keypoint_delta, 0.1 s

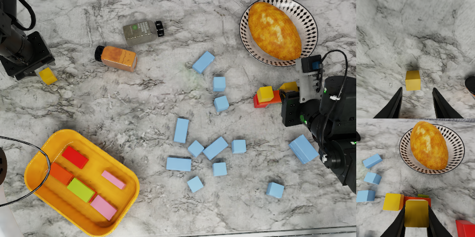R 257 659 234, -16 70 70, 98 3 19, 29. L -338 691 313, 3 100 9, 86 -8 51, 49. Camera 749, 0 97 25, 100 0 0

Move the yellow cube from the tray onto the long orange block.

R504504502538492517482489504 L499506499490503490499497492
